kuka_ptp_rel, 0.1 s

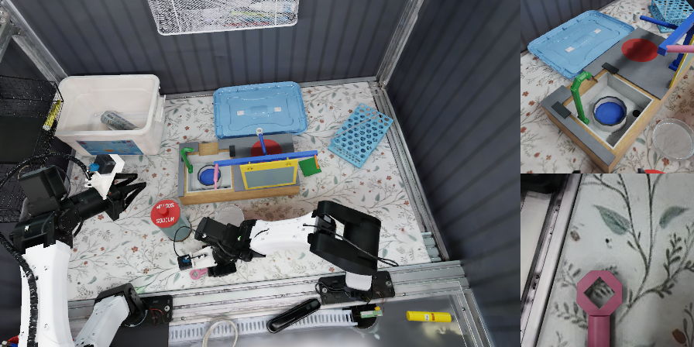R joints 70 104 56 -12 -17 -29, 96 101 33, -11 56 -82, 98 21 1, 40. L joints 13 55 55 -46 54 40, 261 227 267, 58 -69 -43, -76 -64 0, 30. Camera -91 -49 923, 46 -3 -89, -10 -99 -2

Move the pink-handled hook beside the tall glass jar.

R: PTP_REL {A1 0.09, A2 0.62, A3 0.21, A4 -0.05, A5 0.07, A6 0.10}
R: GRIP(39.7)
L: GRIP(30.3)
